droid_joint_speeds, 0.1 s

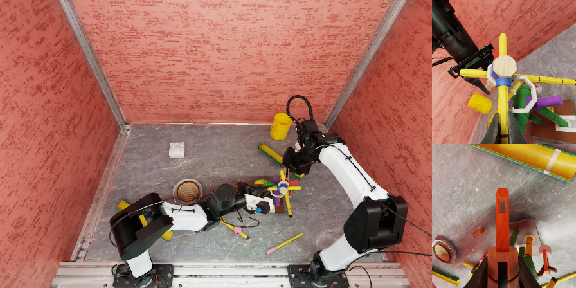R joints 8 93 84 -65 -12 37, 346 -221 174, 25 23 -94, -42 -85 -31, 28. L joints -58 99 43 51 7 48, 241 -121 190, 41 -91 -9, -63 -21 -74, 10. Camera -116 61 883, 63 -1 -77, 0 -100 1

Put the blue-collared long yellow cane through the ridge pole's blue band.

[0.00, 0.00, 0.00, 0.00, 0.01, 0.00, 1.00, -0.13, 0.30, -0.08, 0.70, -0.35, 0.41, 1.00]
